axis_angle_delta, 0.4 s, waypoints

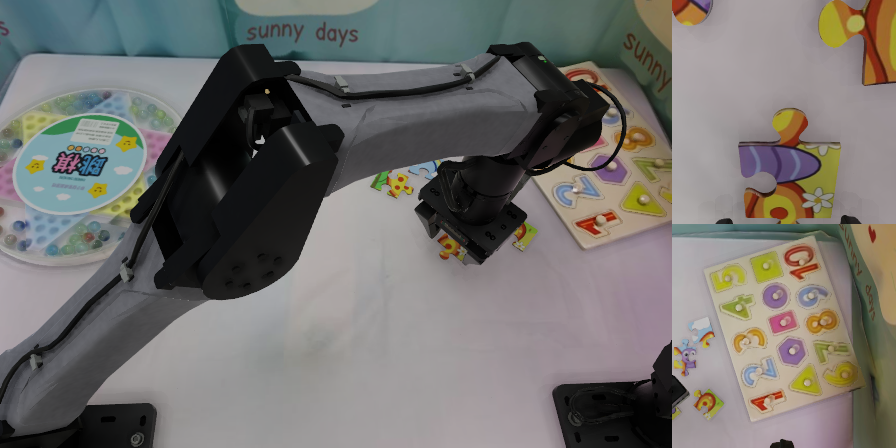R 273 -360 313, 49 -2 -87, -3 -100 0, 0. L 207 -129 21, 0 0 -100, -75 -66 0, 50. Camera -61 44 533, 50 -5 -86, -5 -100 3

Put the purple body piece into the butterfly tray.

right position: 0.0 0.0 -0.2; rotation: -0.23 0.95 -0.23 0.3
left position: 0.0 0.0 -0.6; rotation: -0.23 -0.55 -0.80 0.4; gripper: 5.0
